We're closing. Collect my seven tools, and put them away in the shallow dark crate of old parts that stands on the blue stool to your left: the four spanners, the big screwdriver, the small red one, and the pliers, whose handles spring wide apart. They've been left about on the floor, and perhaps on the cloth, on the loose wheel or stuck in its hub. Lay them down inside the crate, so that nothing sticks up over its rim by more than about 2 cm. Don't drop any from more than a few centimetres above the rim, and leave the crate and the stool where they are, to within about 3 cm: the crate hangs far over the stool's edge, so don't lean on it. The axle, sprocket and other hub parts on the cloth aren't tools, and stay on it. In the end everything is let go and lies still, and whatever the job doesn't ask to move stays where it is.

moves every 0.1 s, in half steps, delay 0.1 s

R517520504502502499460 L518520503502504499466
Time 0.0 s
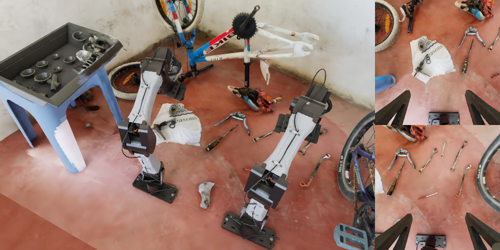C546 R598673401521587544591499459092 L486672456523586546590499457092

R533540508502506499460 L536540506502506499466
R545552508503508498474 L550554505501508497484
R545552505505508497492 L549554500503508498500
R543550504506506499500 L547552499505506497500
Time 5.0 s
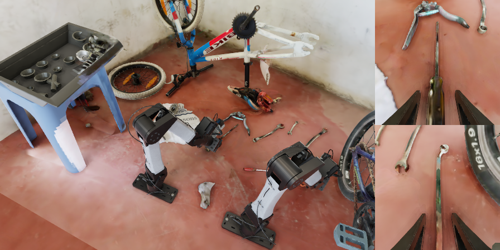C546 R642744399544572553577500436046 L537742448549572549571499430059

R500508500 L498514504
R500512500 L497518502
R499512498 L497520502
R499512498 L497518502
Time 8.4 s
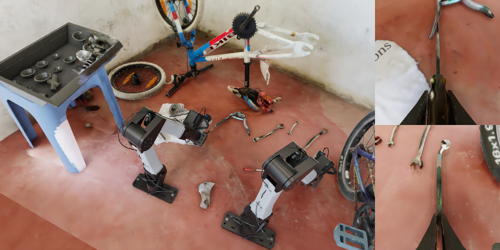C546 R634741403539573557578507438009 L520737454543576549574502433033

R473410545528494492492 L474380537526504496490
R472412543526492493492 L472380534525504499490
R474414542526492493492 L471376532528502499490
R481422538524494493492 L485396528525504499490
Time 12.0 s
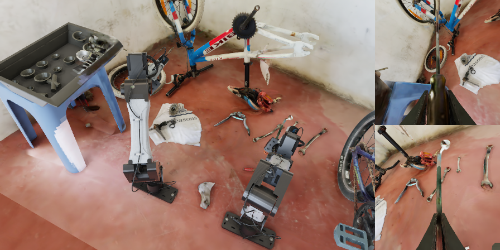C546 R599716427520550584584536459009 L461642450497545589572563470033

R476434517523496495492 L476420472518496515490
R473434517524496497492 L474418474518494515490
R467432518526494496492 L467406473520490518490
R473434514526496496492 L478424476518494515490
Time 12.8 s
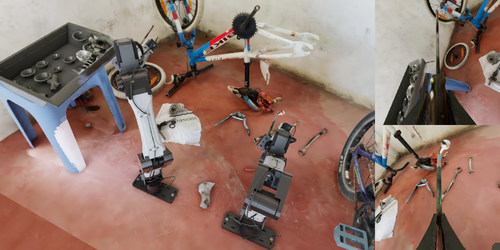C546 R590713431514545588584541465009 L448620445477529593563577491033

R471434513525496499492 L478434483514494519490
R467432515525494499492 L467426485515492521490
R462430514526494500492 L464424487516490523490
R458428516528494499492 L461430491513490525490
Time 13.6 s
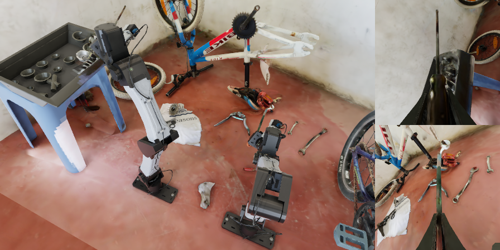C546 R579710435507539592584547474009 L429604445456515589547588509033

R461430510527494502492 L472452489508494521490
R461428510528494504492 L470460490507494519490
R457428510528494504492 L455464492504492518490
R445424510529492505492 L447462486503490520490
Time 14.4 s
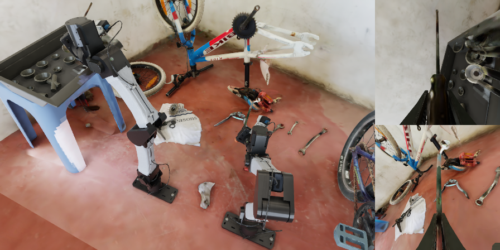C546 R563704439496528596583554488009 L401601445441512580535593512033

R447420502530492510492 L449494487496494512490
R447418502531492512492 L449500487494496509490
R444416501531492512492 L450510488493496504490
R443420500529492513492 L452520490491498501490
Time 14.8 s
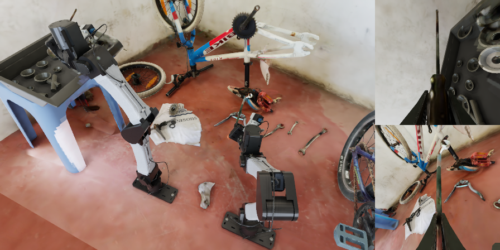C546 R555699440491521597581558495009 L390604443437514576534594510033

R446422500527492514492 L455528488490498499490
R448422499527494514492 L458534488488500496490
R448422499526494515492 L461542491487500494490
R465432500523496511492 L479524496491502496490
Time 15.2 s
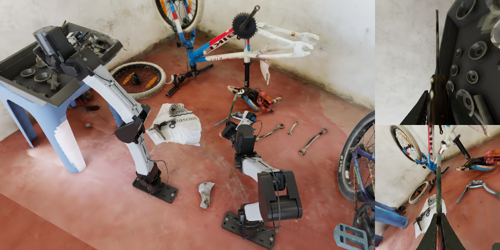C546 R545695440484514598579562504009 L380612441435523573538592505033

R471430502523496511492 L488522496492502498490
R471426502523496511492 L492520495493502497490
R462426500523494511492 L491520494493502497490
R474426500523496511492 L495514496496504498490
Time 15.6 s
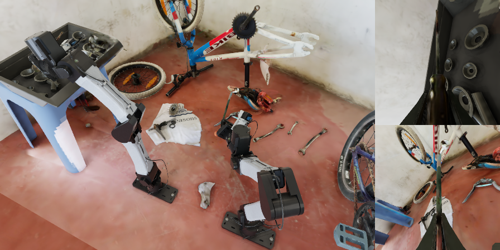C546 R539694440481511598576564508009 L374618440436530571542591499033

R479424501523498511492 L494518499495504496490
R481424500522498510492 L497520499494504494490
R478424499522496510492 L500518500496504493490
R479422501522496510492 L500508500498504497490
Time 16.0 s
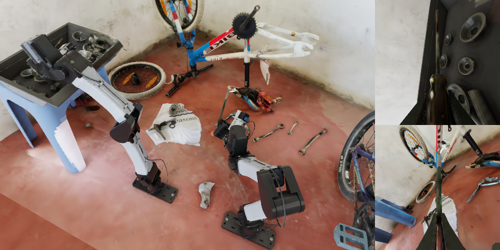C546 R537693440480509598575565509009 L372623440438536570546589496033

R482420502523496511492 L506496499498504501490
R482420502525498510492 L511490498
R482418502525498510492 L512490500500504504490
R482420502522498510492 L509494499501504502490
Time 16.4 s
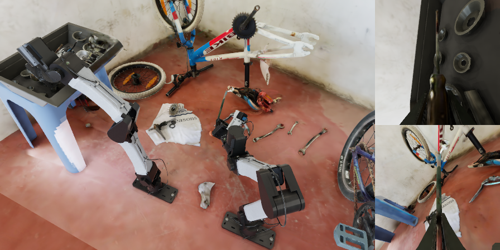C546 R535692440479508597574566511009 L370627439439540569549587493033

R487422501522498510492 L513488499
R491420501522498510492 L513486499
R492420502522498510492 L514486501
R492420502524498509492 L515486502
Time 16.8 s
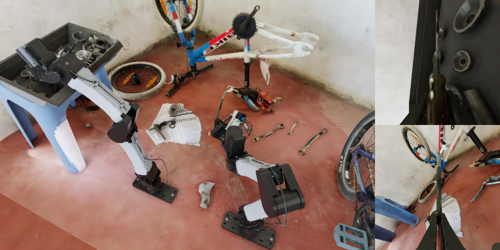C546 R533693440479508597574566511009 L370628439439540568549587492033

R492420502523498507492 L515486502
R494420501521498508492 L515486502
R494432499519498507492 L514486501
R497450495515498505492 L512486500
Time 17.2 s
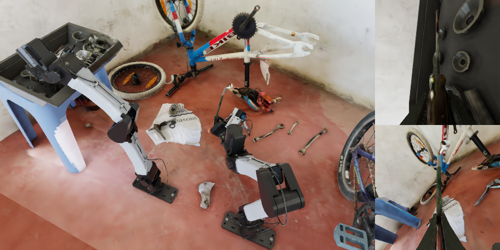C546 R533687441478502598572567515009 L370628439440540569549587492033

R499468494509498504492 L511486498
R500482496 L509486499
R499492498 L506488499
L505490497
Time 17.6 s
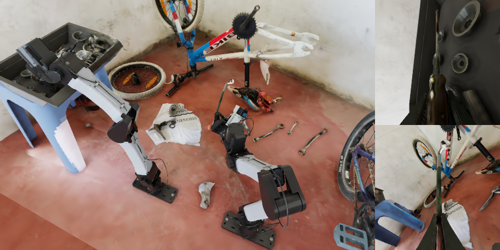C546 R533683441478497598571568518009 L371627440441540570549587492033

L505492497
L505492497
L503496498
hold
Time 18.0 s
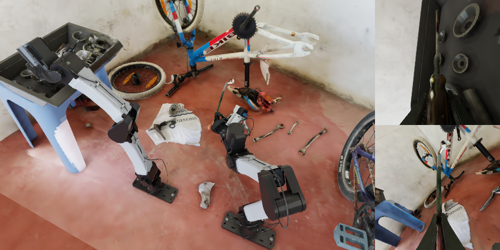C546 R533683441478497598571568518009 L372626439440539570548587493033

hold
L497502502
L497502502
hold
L497502502
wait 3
L496502500
L496504500
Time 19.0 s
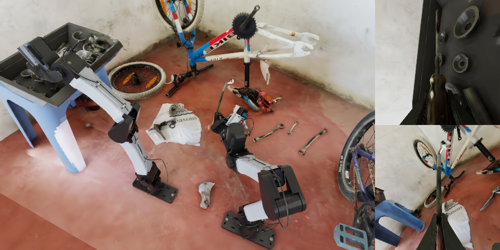C546 R533683441478497597571568518009 L372625439440538570547588493033

L496506500
L494510501
L494510501
L496510500498498497523
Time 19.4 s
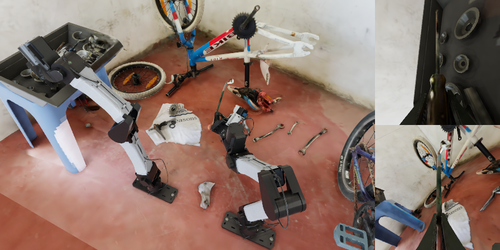C546 R533683441478497597571568518009 L372625439439538570547588493033

L496510500498498497523
L496508500499500498519
L497504499
L498504501
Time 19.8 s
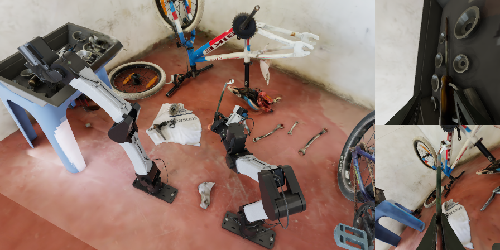C546 R533683441478497597571568518009 L372625439440538570548588493054

L498504501
L519462507511500507500
L539420514524500516500
L568394515534502517500
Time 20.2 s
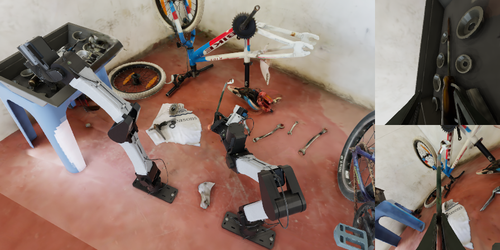C546 R533683441478497597571568518009 L371623440438535571545589496054

L597386516536506513500
L610398515536508506500
L608412516533510501500
L604434516529512494500
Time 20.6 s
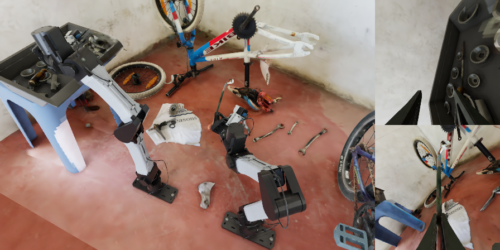C546 R533683441478497597571568518009 L382608443438518577539592510054

L598446515527512490500
L571462505519508493500
L575470503517508490500
L580478507516510488500
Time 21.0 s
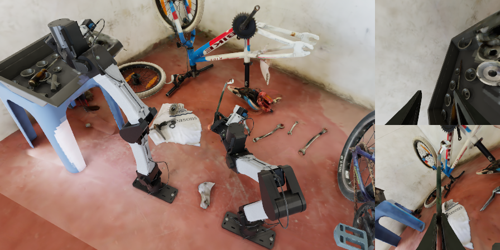C546 R533683441478497597571568518009 L395601446444511582543589518054

L593486513515514482500
L595492510514514477500
L594502508512514474500
L590510508508514471500
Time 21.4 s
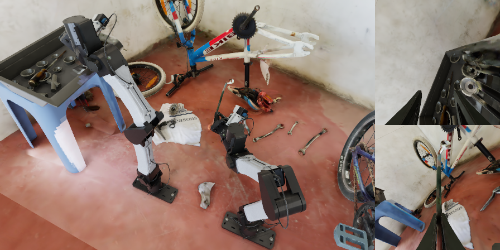C546 R533683441478497597571568518009 L411599450454509588554582519054

L584518507506514468500
L580522507504514469500
L579528506502514468500
L580532505501514467500
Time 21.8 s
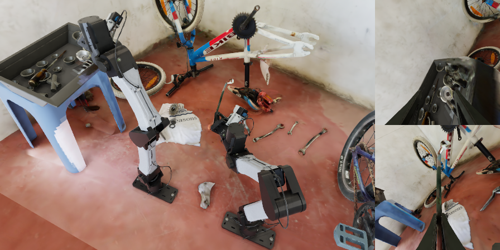C546 R533683441478497597571568518009 L423602452464514592566573515054

L579534503499514468500
L575536501497514469500
L573540500496514470500
L571542501494514468500
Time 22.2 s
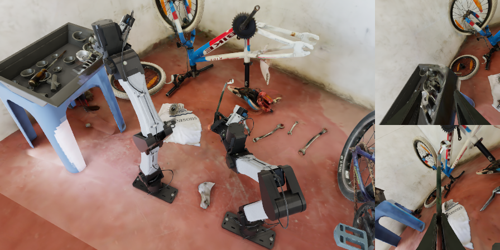C546 R533683441478497597571568518009 L437608454478520595578562505054

L570544499493514469500
L569544497493514469500
L569546497493514469500
L569546497492514472500
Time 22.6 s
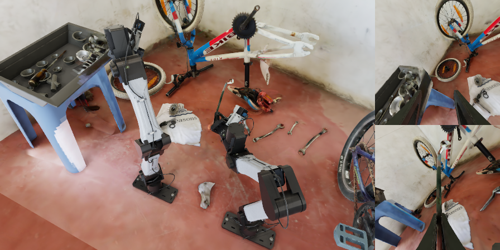C546 R533683441478497597571568518009 L452616456495528596588547491054

L567542499495514473500
L564542498493514474500
L562544497493512474500
L563544499493512474500
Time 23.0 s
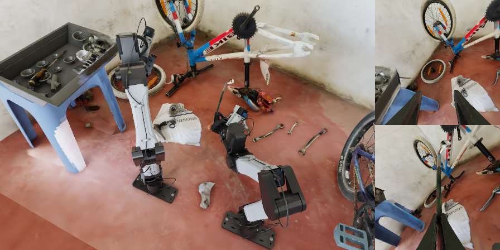C546 R533683441478497597571568518009 L463623456508532594591535480054

L562546497493512474500
L562546497492512472500
L562546494492512472500
L562546494490512473500
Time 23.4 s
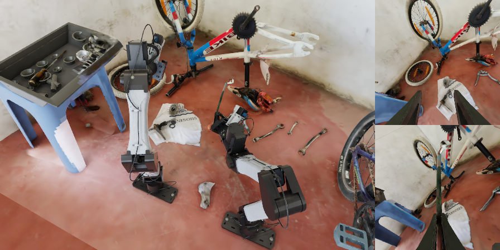C546 R533683441478497597571568518009 L475631457523534591593522469054

L562546494491512475500
L561546496491512475500
L562546494490512473500
L563546492489512474500
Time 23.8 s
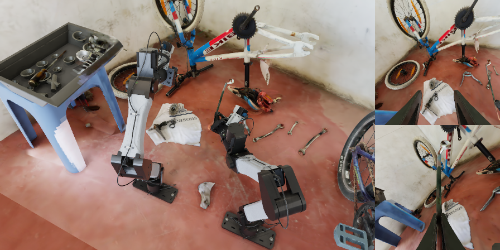C546 R533683441478497597571568518009 L486639457536534587591508459054

L562546490489512474500
L562546490489510474500
L561546488489510474500
L563546487487510475500
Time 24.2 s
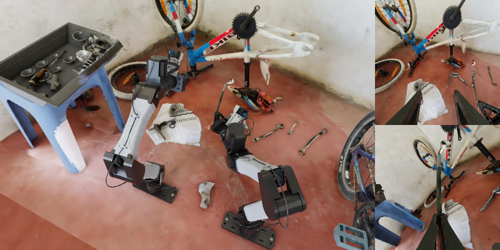C546 R533683441478497597571568518009 L498647456549533581587493450054

L561546488485510476500
L563546487485510476500
L562546486485510476500
L562546483485510476500
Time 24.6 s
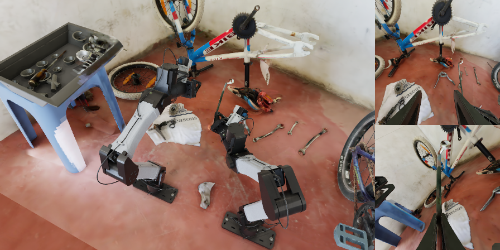C546 R533683441478497597571568518009 L512656455561531573579478444054

L561544481485508476500
L560546479484508477500
L554544481485506479500
L547538485487506482500
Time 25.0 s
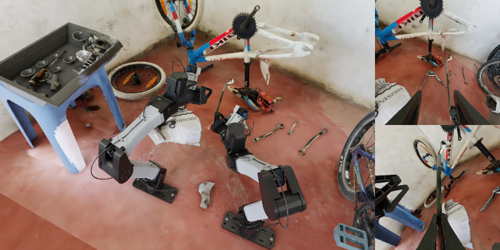C546 R533683441478497597571568518009 L523663452570528566571464440054

L538534489487504487500
L524526493490502492500
L519522493494502494500
L519518493497502495500
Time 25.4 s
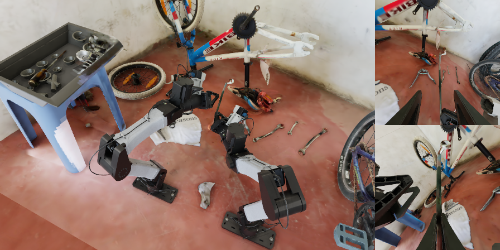C546 R533683441478497597571568518009 L529667450573526563567456440054

L519520493495502496500
L516520492
L513516494496500498500
L513514494498500497500
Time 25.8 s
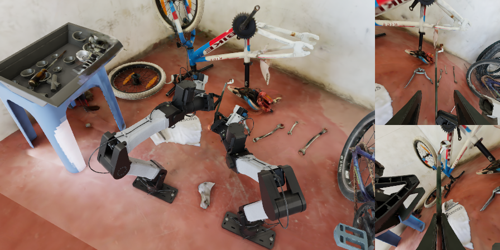C546 R533683441478497597571568518009 L532669449575526561565454440054

L514516496498500497500
L513518494498502497500
L508514498
L503510498
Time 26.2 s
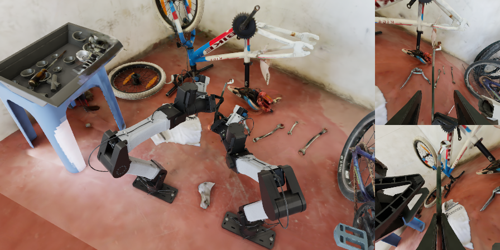C546 R533683441478497597571568518009 L534670448576524560563451440054

L502506496
L502504496
L502504496
hold
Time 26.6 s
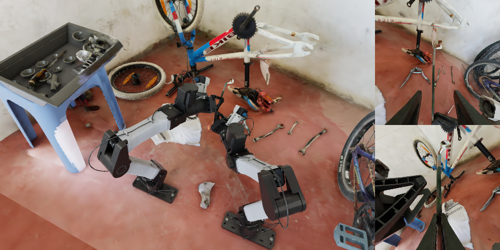C546 R533683441478497597571568518009 L534671448576524560563450440054

hold
hold
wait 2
L508506514
L516510523
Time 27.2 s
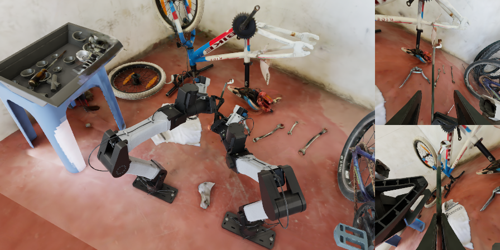C546 R533683441478497597571568518009 L534671448576524560563451440054

L520518528
L514516519
L511510514
L509504515
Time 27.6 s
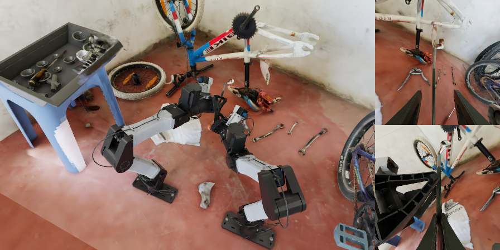C546 R533683441478497597571568518009 L537673451576524560563451440054

L510506517
L509506518
L509504518
L507502519
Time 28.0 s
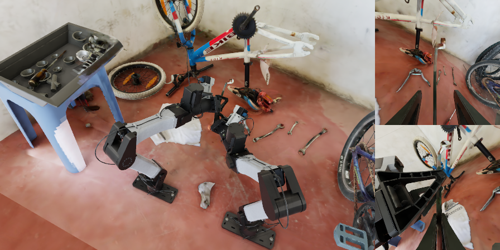C546 R533683441478497597571568518009 L539675453576524560563451440054

L506498517
L503496512
L501490509
L500486507
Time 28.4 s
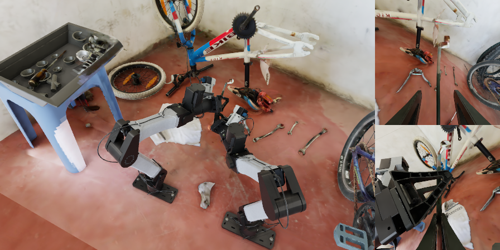C546 R533683441478497597571568518009 L540677455576525560564451441054

L500488507
L500488507
L500486504
L502484503
